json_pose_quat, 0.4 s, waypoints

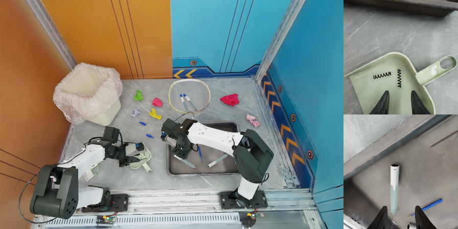R 205 -49 78, 4 1 -100, 86 -51 3, 37. L 199 175 45, 10 -60 -79, -98 -17 1, 30. Camera -120 -8 912, 55 1 -84, -2 -100 -2
{"right": {"position": [0.205, -0.049, 0.078], "rotation": [0.005, 0.869, 0.494, 0.021], "gripper": 0.037}, "left": {"position": [0.199, 0.175, 0.045], "rotation": [0.210, 0.727, -0.607, 0.243], "gripper": 0.030}}

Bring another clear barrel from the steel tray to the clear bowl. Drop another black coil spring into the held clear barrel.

{"right": {"position": [0.190, -0.056, 0.067], "rotation": [0.004, 0.865, 0.502, -0.010], "gripper": 0.038}, "left": {"rotation": [0.209, 0.727, -0.607, 0.243]}}
